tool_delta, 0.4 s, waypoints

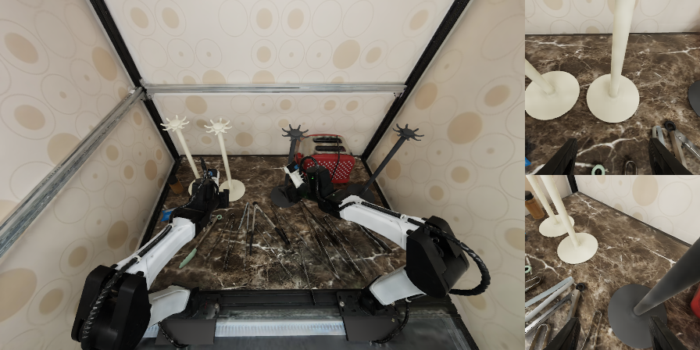R 105 612 451, -57 54 62, 75 2 66, 63. L -175 629 428, 8 59 80, 100 -4 -8, 64. Camera 795, 1 77 64, 100 -1 0

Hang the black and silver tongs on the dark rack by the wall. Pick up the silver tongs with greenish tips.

R453438548495435505501 L412497454511440486499
